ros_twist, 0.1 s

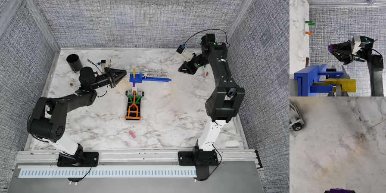R 427 -230 197, 24 54 -81, 85 -51 -8, 20. L 380 71 224, 42 -91 -1, -1 -2 100, 8. Camera -144 -15 923, 48 -2 -87, -1 -100 2

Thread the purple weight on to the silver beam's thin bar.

right_twist: {linear: {x: -0.068, y: 0.053, z: 0.054}, angular: {x: 0.27, y: -0.33, z: 0.67}}
right_gripper: {position: 0.000}
left_twist: {linear: {x: 0.000, y: 0.000, z: 0.000}, angular: {x: 0.00, y: 0.00, z: 0.00}}
left_gripper: {position: 0.008}
